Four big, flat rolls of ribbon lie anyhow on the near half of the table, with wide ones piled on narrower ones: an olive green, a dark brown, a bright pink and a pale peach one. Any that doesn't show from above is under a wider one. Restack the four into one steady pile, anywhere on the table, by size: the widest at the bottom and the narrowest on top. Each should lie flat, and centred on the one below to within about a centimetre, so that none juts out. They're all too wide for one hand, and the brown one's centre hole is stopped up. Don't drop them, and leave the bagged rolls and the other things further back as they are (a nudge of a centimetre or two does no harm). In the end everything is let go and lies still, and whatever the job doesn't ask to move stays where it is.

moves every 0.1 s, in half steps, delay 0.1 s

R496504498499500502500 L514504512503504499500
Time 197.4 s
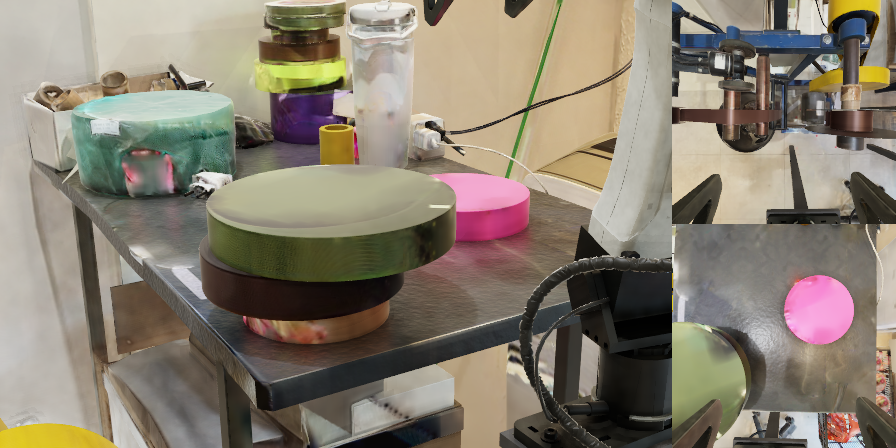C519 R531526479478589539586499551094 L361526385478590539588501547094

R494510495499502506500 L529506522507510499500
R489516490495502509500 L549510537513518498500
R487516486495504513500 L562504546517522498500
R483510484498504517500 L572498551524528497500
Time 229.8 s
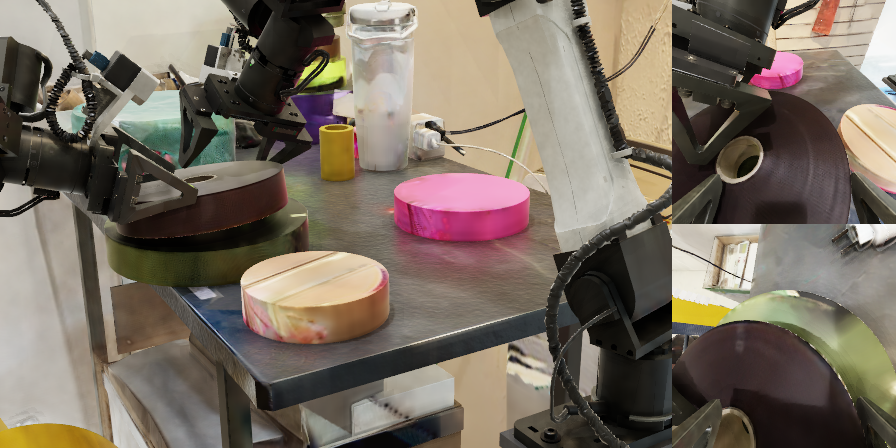C519 R464568499451585521576529559095 L459564475588531536538501408094

R496548426466484500500 L437600544492470520500
R497548424466486500500 L436602541492470520500
R498550422464486499500 L436604541491470522500
R499550420464486499500 L434606540489470521500
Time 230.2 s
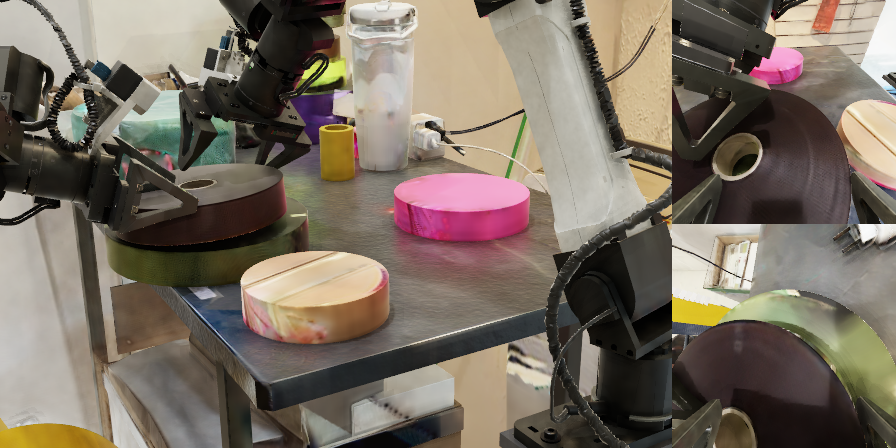C519 R464569499451585521575530559095 L459566475588532536538500408094

R499548420462486498500 L435612538486468522500
R500548419462486498500 L435612538486468522500
R499548420462486498500 L435610538486468522500
R499548420462486498500 L435610538486468522500
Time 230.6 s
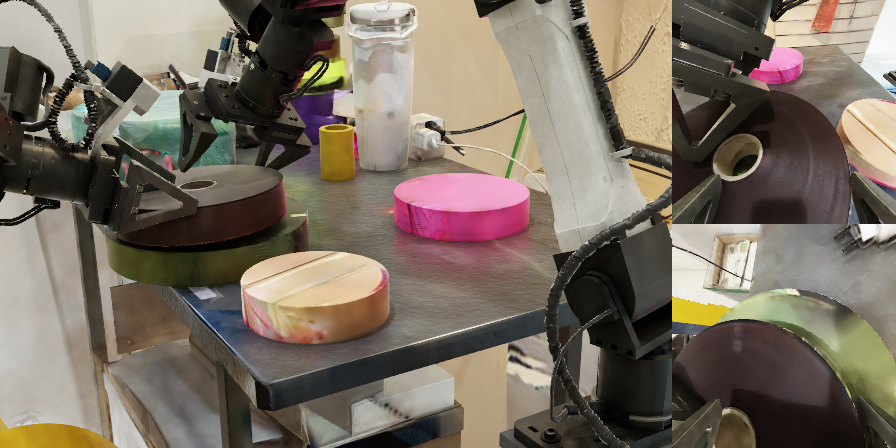C519 R464569499451585520575530559095 L459567475588532536538501407094

R499548420462486498500 L435610538484468521500
R499548420462486498500 L435610538484468521500
R499548420462486498500 L435610538484468521500
R499548420462486498500 L435610538484468521500
R499548420462486498500 L435610538484468521500
R506550437468488497500 L439604543486470522500
R512554452471490494500 L445600545488472523500
R511552465473490495500 L444604550486472522500
R513550475475490496500 L444606554483472523500
R511544479478490495500 L446610551480472521500
R510540472478490495500 L445606544478472520500
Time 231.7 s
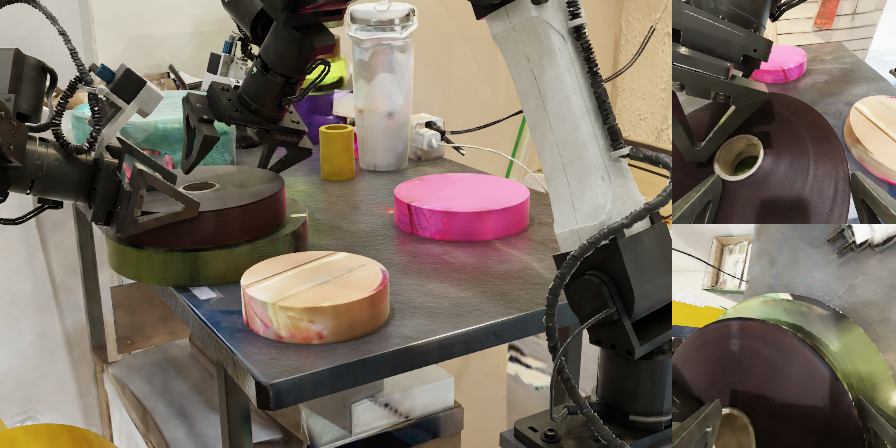C519 R465571501451585521576530558095 L459567477587532537538504408094

R511538470476490494500 L447608540476474519500
R516540470476490494500 L448608543478474520500
R518542471474490493500 L449610546479474518500
R519542472475490491500 L449616537475476518500
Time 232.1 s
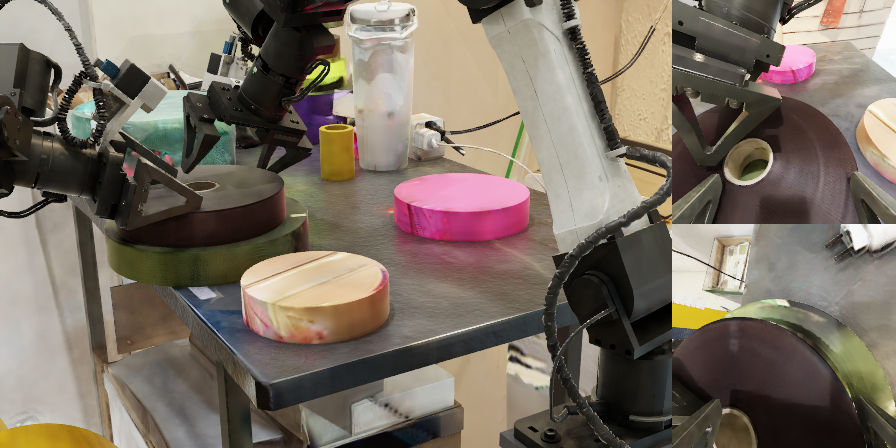C519 R464571503450584519575531559095 L458567482585533541541507409094

R521542477478494491500 L457618518472482515500
R522542484482496491500 L461620506468486513500
R522542484484496492500 L462620500468488513500
R522542484484496492500 L462620500468488513500
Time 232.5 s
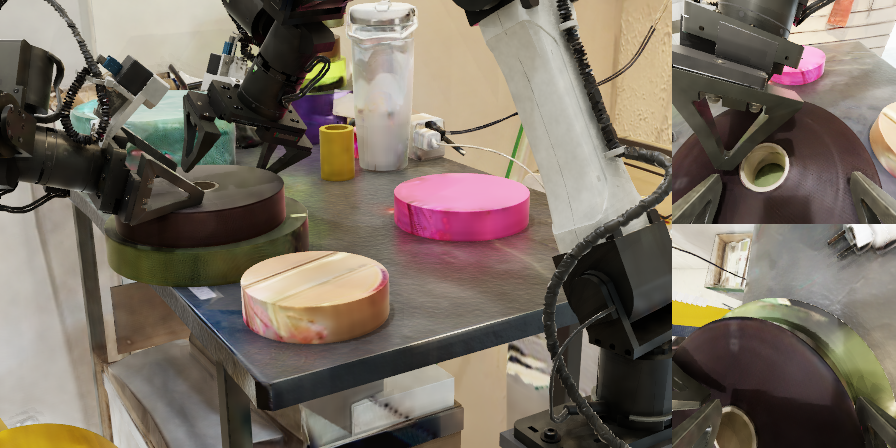C519 R464571503450585518575532559095 L458566484584533542542507410094

R521542482484496492500 L461620502468488513500
R521542482484496492500 L461620502468488513500
R521542482484496492500 L462620500468488513500
R519538481484496492500 L462618498470488514500
R516532482488496494500 L463614497471488512500
R513522484489498494500 L463616497471488512500
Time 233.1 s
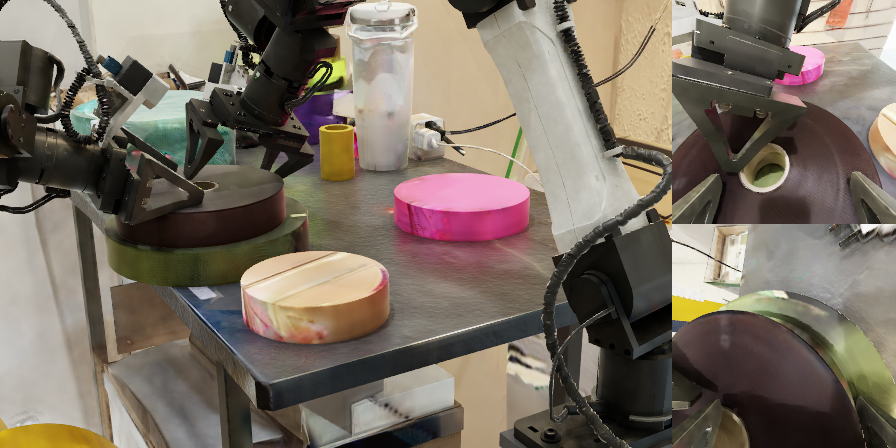C519 R465573502450586513574533559095 L458566484585533542542506409094

R511516488494500495500 L463616497471488512500
R510516489494500495500 L463616497471488512500
R510516489496500495500 L463614497471488512500
R510516489496500495500 L463614497471488512500
R509516491496500495500 L463614497471488512500
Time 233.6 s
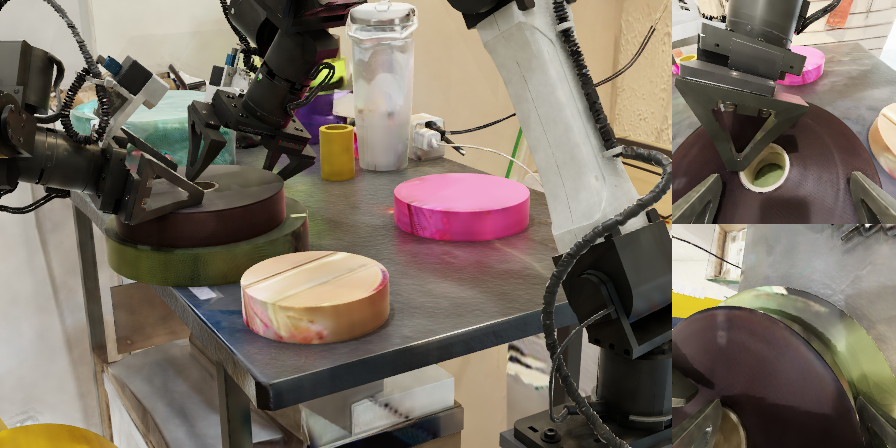C519 R465573502450586512573534559095 L458566484585533542542506409094

R511514492497502494500 L463614497471488512500
R510514494497502494500 L463616497471488512500
R510514494497502494500 L463614497471488512500
R509500505502502496500 L469588499477490510500
R508488515507504499500 L473562499482492509500
R507474526512504502500 L477536501488494505500
R505462534516504504500 L480512503494494503500
R511452535516504504500 L475484500496494503500
R518442539516502504500 L471456499501494503500
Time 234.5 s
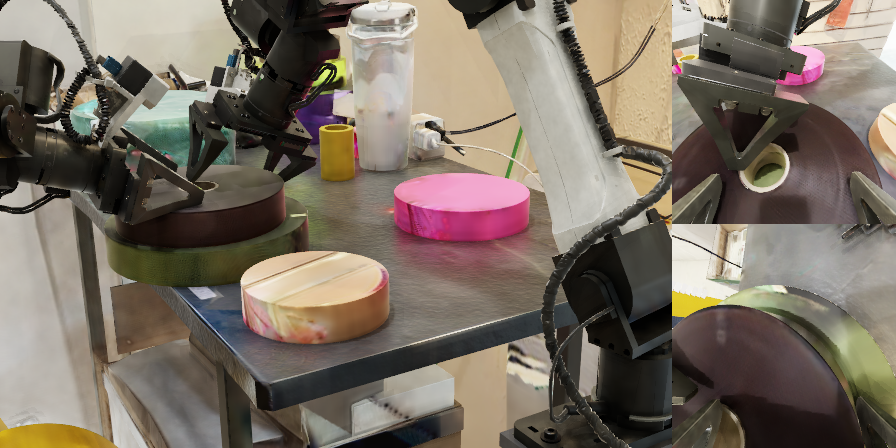C519 R466574502450586512573535559095 L458567484585533542542506410094

R518438539518502505500 L471444496501494503500
R530416545521510504485 L464450495503492504500
R537394551524516506485 L463456494503490504500
R537390551527516505492 L466458491504490505500
